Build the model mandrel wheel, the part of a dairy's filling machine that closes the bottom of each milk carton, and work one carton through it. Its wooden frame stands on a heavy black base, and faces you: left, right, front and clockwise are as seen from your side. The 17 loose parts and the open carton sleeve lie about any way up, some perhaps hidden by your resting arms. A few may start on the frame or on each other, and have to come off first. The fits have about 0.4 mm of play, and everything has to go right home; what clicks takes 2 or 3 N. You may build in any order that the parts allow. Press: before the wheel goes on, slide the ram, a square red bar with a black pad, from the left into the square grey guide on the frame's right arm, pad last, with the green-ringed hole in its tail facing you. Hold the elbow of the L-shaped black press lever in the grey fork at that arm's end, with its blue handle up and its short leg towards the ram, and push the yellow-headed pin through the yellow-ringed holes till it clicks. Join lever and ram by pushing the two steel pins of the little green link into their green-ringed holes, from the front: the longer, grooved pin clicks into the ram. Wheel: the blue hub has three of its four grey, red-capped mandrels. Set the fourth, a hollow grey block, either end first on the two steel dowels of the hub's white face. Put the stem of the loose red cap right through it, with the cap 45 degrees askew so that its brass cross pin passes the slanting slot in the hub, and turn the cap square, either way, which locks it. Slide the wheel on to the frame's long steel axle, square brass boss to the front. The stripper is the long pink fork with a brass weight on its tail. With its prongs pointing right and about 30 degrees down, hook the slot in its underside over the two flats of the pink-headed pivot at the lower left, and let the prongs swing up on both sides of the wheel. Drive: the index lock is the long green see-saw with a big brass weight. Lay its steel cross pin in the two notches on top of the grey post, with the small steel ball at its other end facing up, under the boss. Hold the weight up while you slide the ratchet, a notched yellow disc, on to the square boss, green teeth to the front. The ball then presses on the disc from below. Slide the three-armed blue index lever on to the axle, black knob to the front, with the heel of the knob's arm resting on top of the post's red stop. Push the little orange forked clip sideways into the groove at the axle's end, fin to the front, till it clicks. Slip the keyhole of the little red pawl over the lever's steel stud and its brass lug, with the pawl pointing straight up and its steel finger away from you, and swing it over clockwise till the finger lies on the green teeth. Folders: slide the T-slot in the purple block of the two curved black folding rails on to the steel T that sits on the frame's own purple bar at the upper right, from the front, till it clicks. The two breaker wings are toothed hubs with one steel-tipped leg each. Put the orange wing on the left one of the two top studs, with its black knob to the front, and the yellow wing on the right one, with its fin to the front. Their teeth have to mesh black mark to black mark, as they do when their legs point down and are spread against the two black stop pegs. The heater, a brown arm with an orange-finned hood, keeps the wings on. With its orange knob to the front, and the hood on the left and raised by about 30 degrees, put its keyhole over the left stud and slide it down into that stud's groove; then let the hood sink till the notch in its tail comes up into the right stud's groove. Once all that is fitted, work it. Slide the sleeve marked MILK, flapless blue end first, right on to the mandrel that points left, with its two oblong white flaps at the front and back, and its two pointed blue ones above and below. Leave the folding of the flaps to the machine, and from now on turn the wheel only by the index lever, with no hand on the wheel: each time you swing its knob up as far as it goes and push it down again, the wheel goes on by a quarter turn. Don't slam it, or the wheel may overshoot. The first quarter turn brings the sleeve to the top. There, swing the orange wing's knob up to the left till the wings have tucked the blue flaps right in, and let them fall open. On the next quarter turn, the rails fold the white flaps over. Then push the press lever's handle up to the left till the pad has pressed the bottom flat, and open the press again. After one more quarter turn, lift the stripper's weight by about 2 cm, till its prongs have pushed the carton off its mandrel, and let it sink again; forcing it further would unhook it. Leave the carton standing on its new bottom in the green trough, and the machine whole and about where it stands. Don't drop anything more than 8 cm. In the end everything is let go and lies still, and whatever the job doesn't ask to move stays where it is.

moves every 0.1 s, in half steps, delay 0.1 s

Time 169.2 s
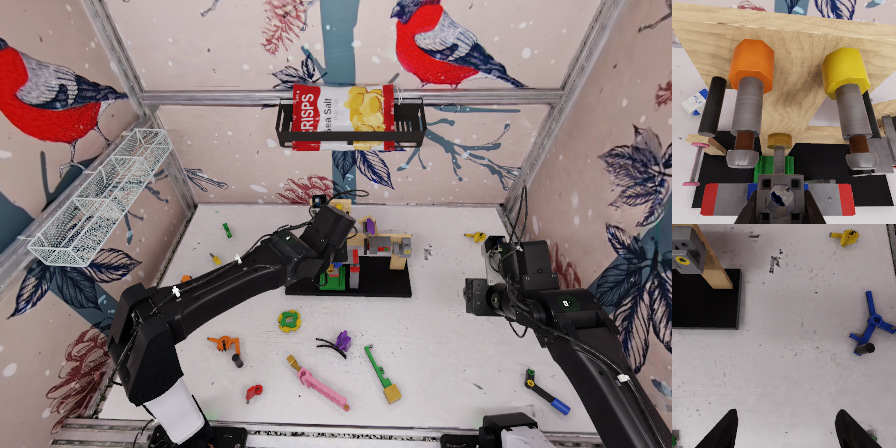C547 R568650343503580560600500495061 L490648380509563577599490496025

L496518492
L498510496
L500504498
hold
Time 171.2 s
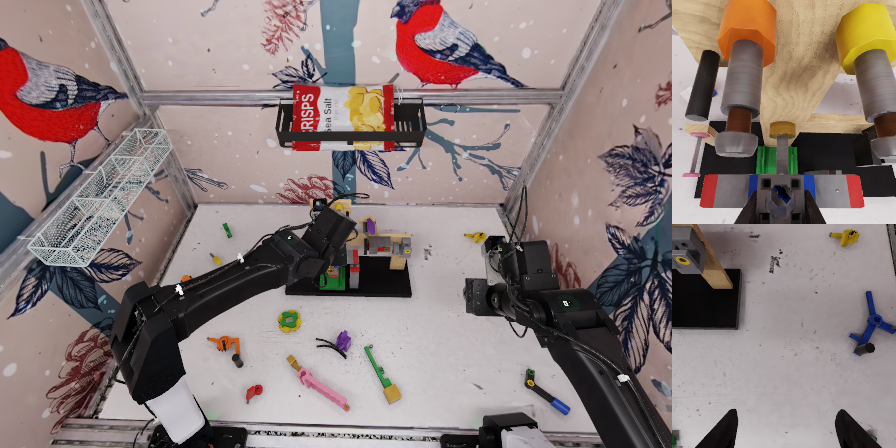C547 R568650343503580560600500495061 L489651379509567574600492496025

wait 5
L500502500
hold
L500504502
L500504502498500500490
L502506502
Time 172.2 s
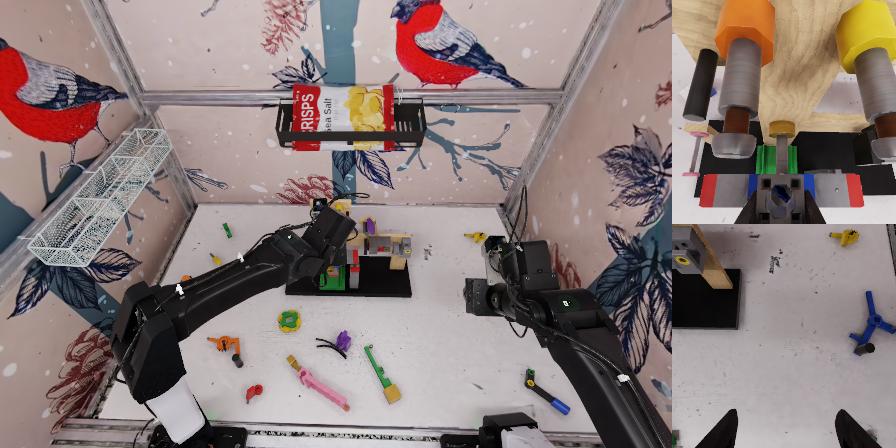C547 R568650343503580560600500495061 L489651379509567573600492496025

L502508500
L502510500
L502510498
L502512498
L502514498
L502514498
L502514498
L502514498
L502514498
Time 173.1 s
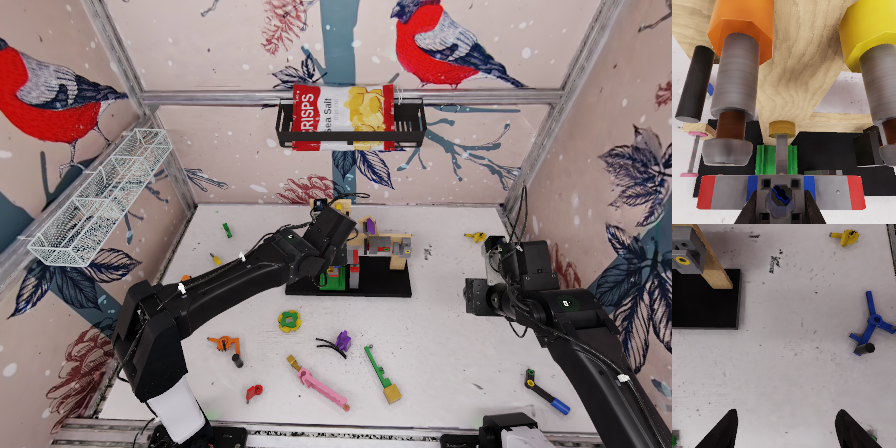C547 R568650343503580560600500495061 L489652379509568573600491496025

L500514498
L500508498
hold
hold
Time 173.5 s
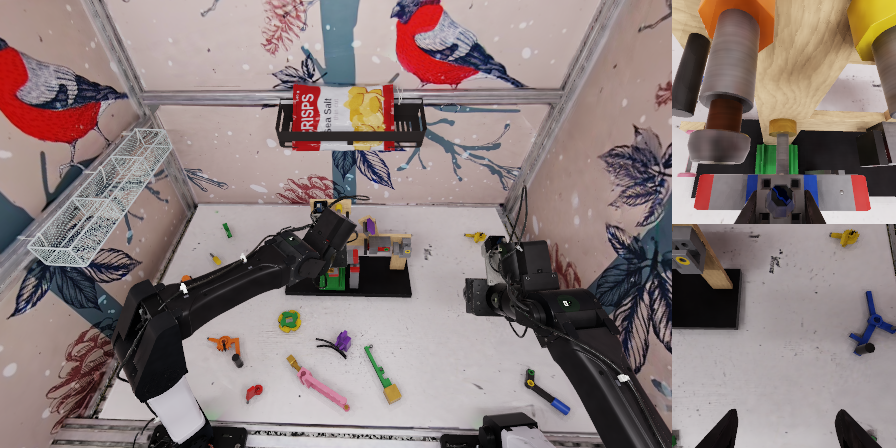C547 R568650343503580560600500495061 L489653379509568573600492496025

hold
L500502498500500502514
L500502500500500502505
L500502500500500502521
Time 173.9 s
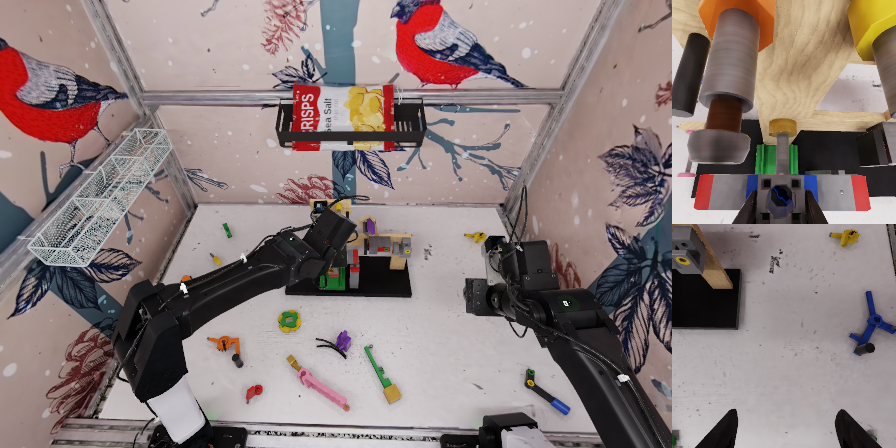C547 R568650343503580560600500495061 L489653379509568573600492496031

L498502500500500500515
L498502500500500500511
hold
hold
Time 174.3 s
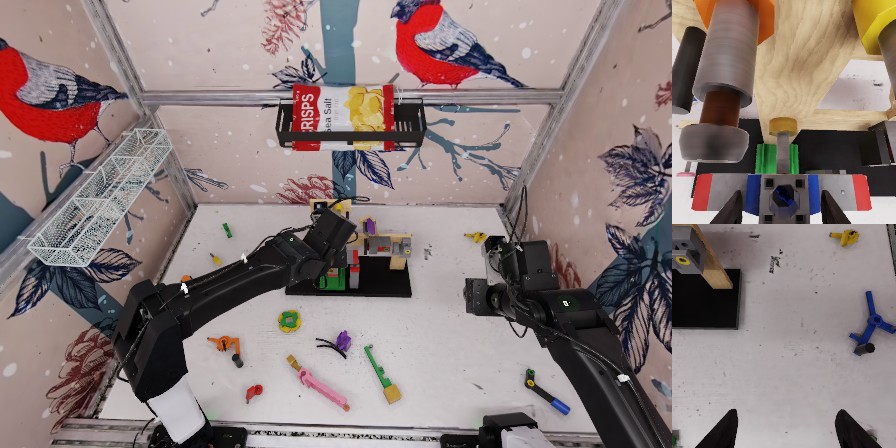C547 R568650343503580560600500495061 L489654379508568573600492496048

L500496500
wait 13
L498494492
L497490486498498502500
L490476470
L484462455
L459446440502500500500
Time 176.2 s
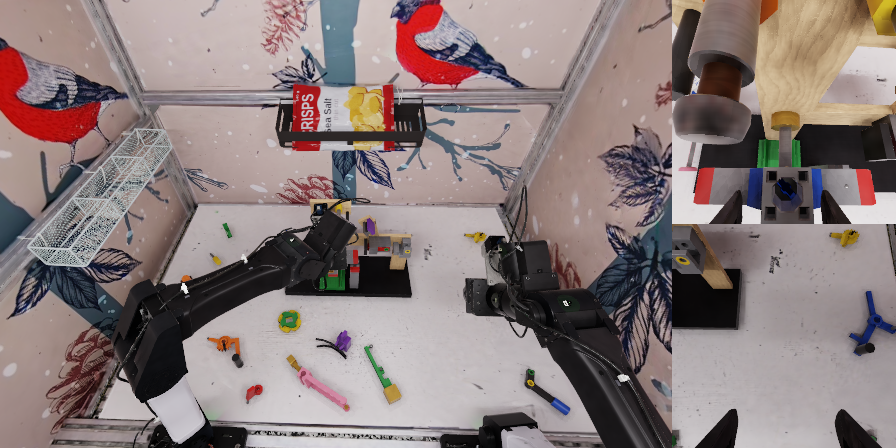C547 R568650343503580560600500495061 L489655377508570571600493496048

L430436434504500500500
L401462447496498506494
L388498466485498515494
L397542517467496524492
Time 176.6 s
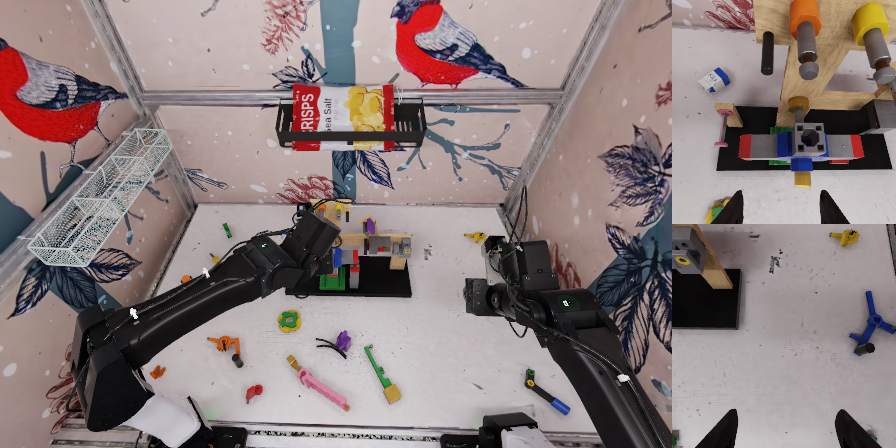C547 R568650343503580560600500495061 L480645369510568573599490496045

L407572553454496530495
L416584577445498529492
L420586582443500523494
L408590573441500515500
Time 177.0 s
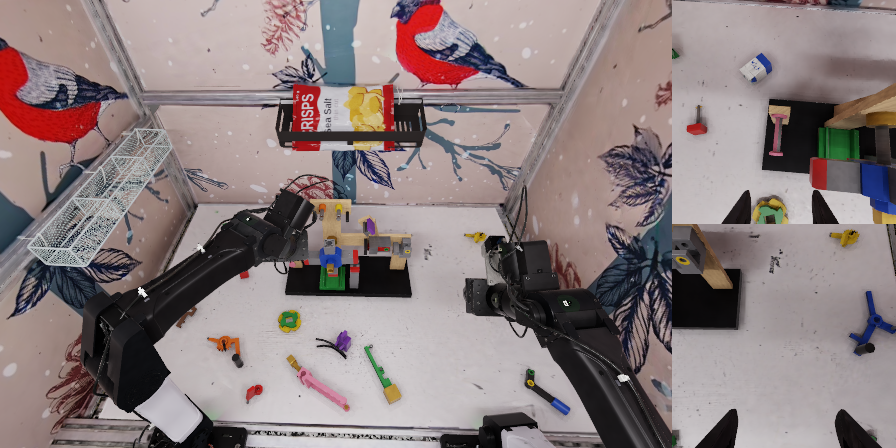C547 R568650343503580560600500495061 L464653380496581558600501505036

L399588563440500509500
L392590550440498501500
L388592540440498495500
L385596526443498489500
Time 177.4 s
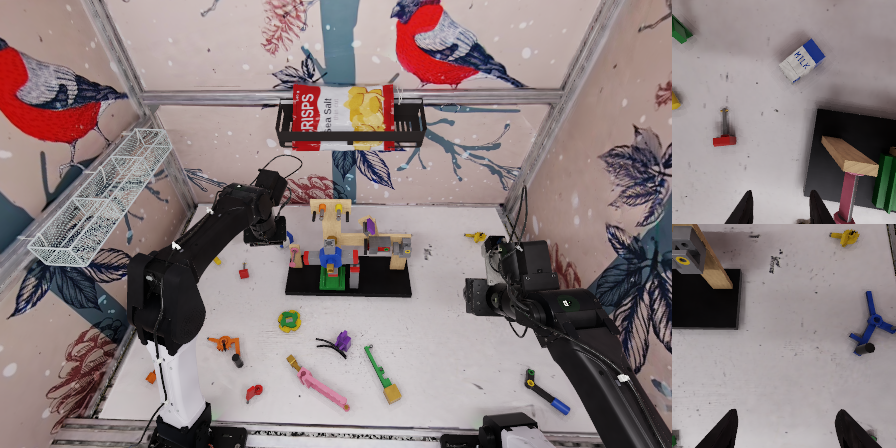C547 R568650343503580560600500495061 L446666396490593534599506511034

L385596518447496485500
L402596507457496484500
L420592504467496484500
L457576488475500487500
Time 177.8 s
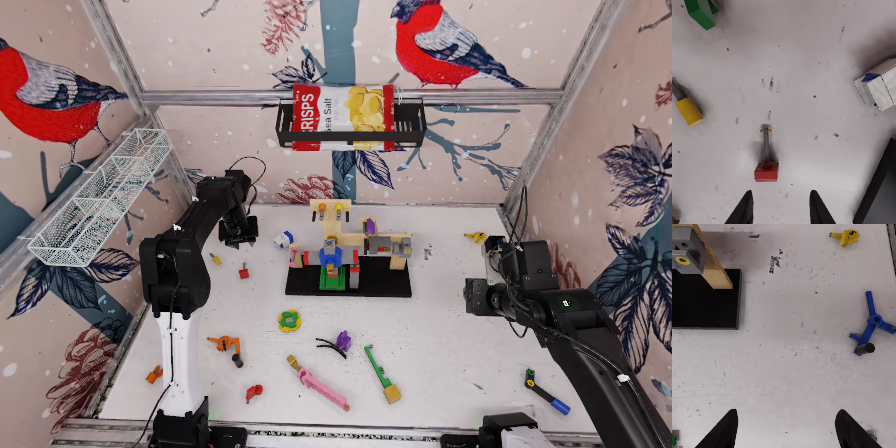C547 R568650343503580560600500495061 L425680403494599514598503519034

L487558485481504491500
L507532486488506495500
L509524485490506497500
L507522484490504499500
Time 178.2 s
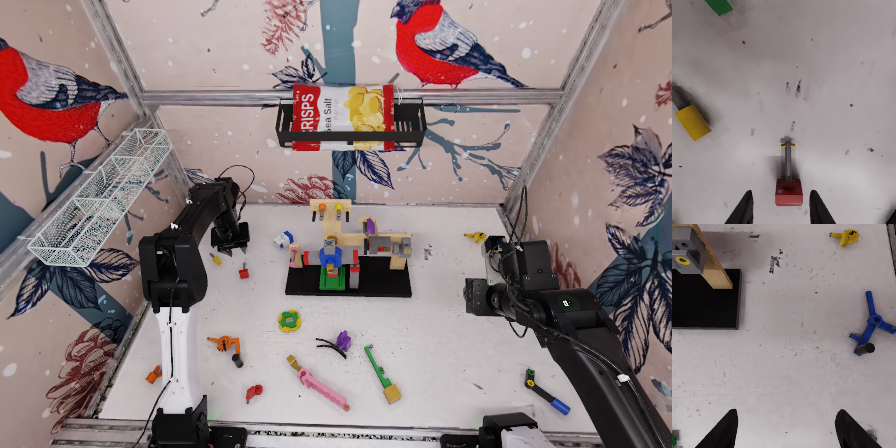C547 R568650343503580560600500495061 L420686403498600508598501520034

L507522484490504499500
L507522484490504499500
L507522484490504499500
L507522484490504499500
L507522486490502499500
L507522486490502499500
L505520486490502499500
L505518488492502498500
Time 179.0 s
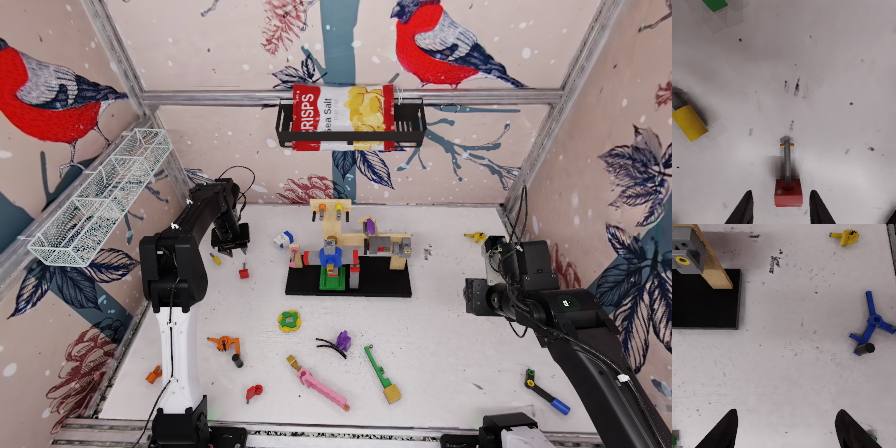C547 R568650343503580560600500495061 L420687403498600507598500520034

L505516488492502498500
L505516490492502498500
L505516488492502500500
L505516490492502500500
L503514490494502500500
L505514490492502500500
L505514490492502500500
L503514490494502500500
L503514490494502500500
L503512490494502500500
L503510490494502500500
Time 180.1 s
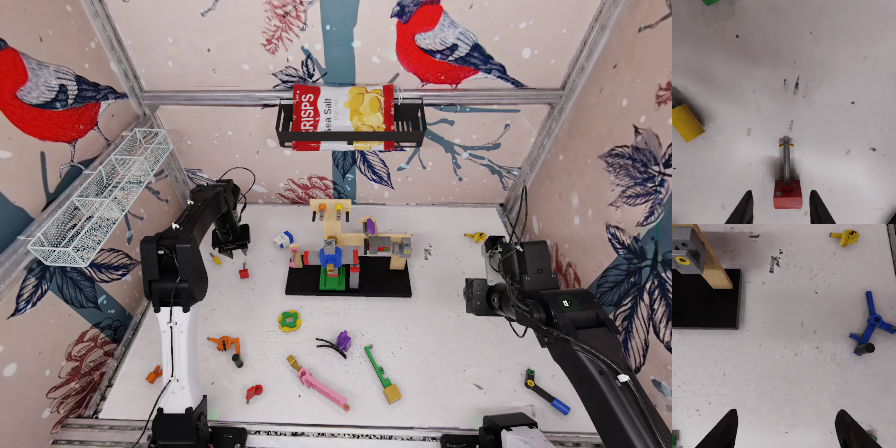C547 R568650343503580560600500495060 L420688402499600506598500519034

L503510490494502500500
L503510490494502500500
L503510490494502500500
L503510490494502500500
L504510492
L504510492
L504508492
L502508492
L500508492
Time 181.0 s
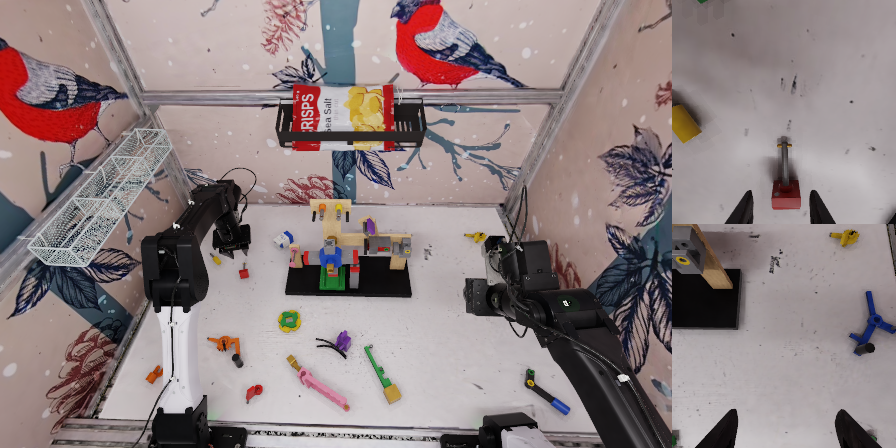C547 R568650343503580560600500495060 L421688402499600506598500519034

L500508492
L500506494
L500506494
L500506494
L500502496
L500502496
L500502496
L500502496
L500502496
L500502496
L502510500500498498500
L504516504502496498500
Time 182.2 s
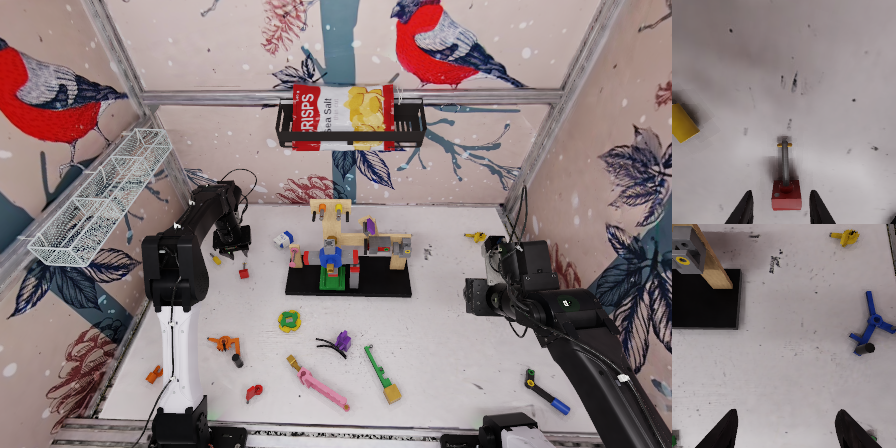C547 R568650343503580560600500495060 L421689402499600505598500519034

L506528506
L509532510504494500500
L509532512504494500500
L507522514504494500500
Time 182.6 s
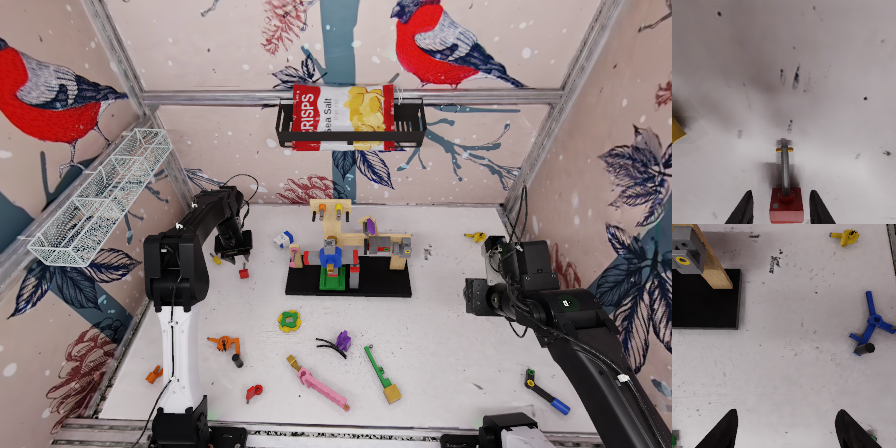C547 R568650343503580560600500495060 L421693400499600503598501519034

L503520512504494500500
L500518508504494500500
L500518506
L500518506
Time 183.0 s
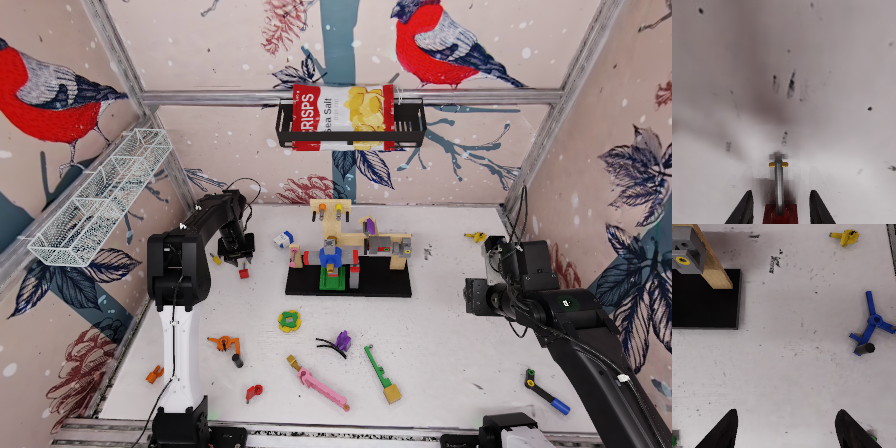C547 R568650343503580560600500495060 L422697401499600503598501519034

L500512508
L500510508502496500500
L500508506
L500504508
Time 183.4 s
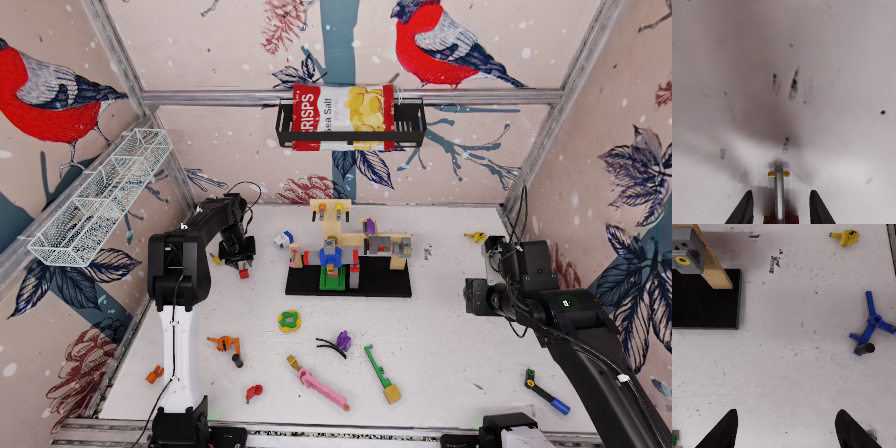C547 R568650343503580560600500495060 L422699400499600503598501520034

L500502508
L500500508
L500500508
L500500508
L500500508
L500500508
L500500508
L500500508
L500500508
L502498506
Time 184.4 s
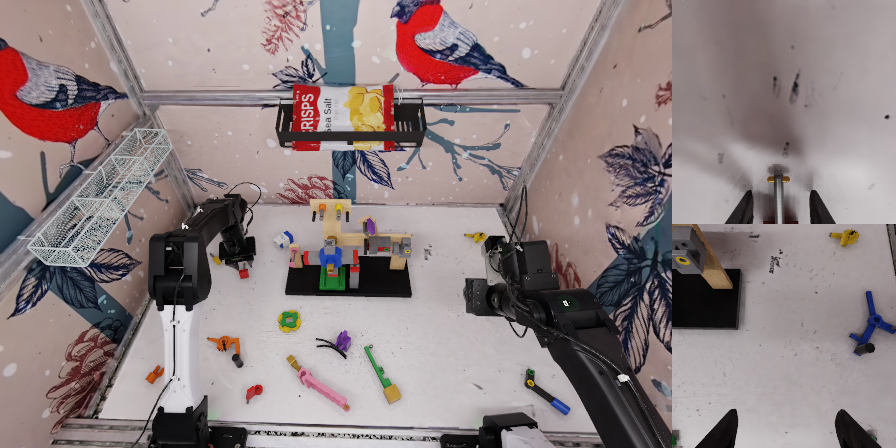C547 R568650343503580560600500495060 L422700400499600503598501521034

L500496506
L500496506
L500496504
L502496504
L500496504
L500496504
L500496504
L500496504
L500496504
L500496504
L500496504
L500496504
L500496504
L500496504
L500496504
L500496504
L500496504
L500496504
L500496504
hold
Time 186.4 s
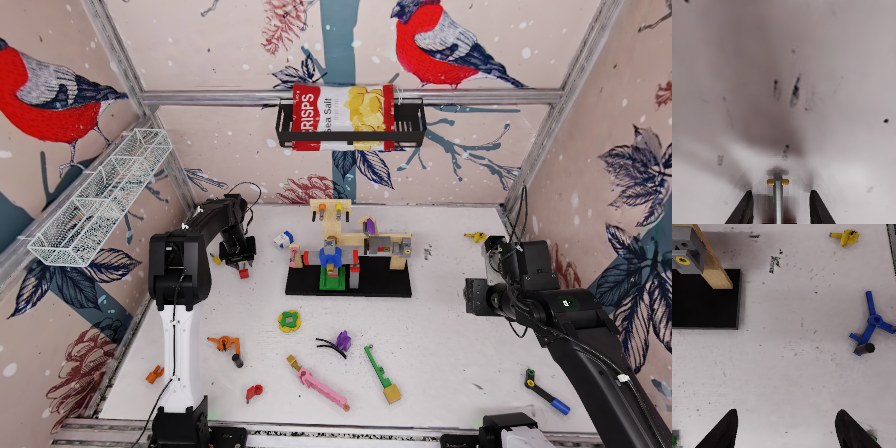C547 R568650343503580560600500495060 L422700401499600503598501521034

L500500500500500500467
L500500500500500500467
L500500498500500500486
hold
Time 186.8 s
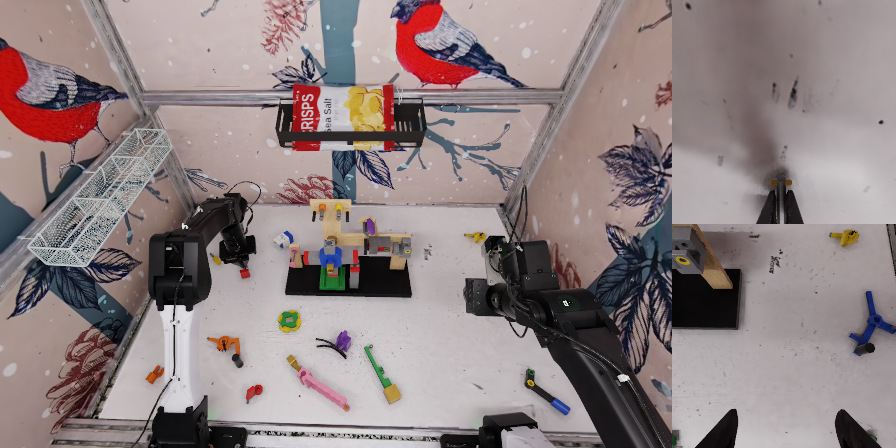C547 R568650343503580560600500495060 L422700401499600504598500521005

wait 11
R490498497497492488500 L500492494496500500496
R482494493497484476500 L499484488
R451482487500464458495 L511460487498502498496
R433466482505450444495 L521438487500504498496
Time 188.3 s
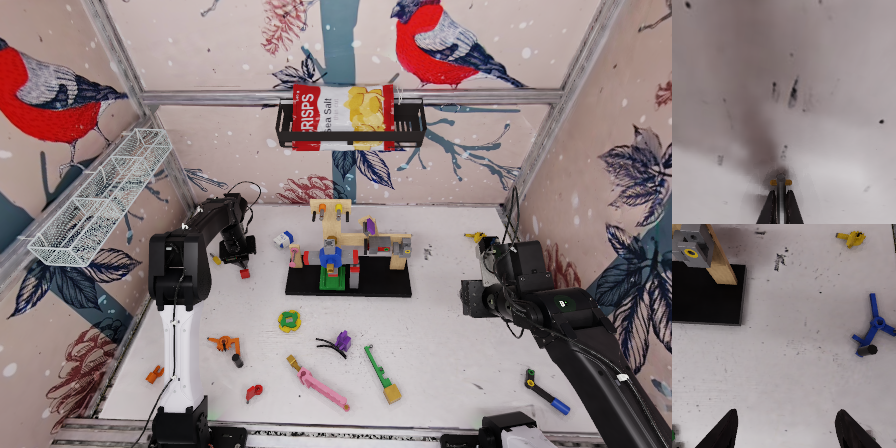C547 R565650342503581559600495502060 L422700401499600503598500521005

R420450472513440435494 L555414477506512496496
R422442468520438431500 L585392470514518495496
R428434460530438428495 L611382446518524493496
R430426456536438430500 L622390423515526489496
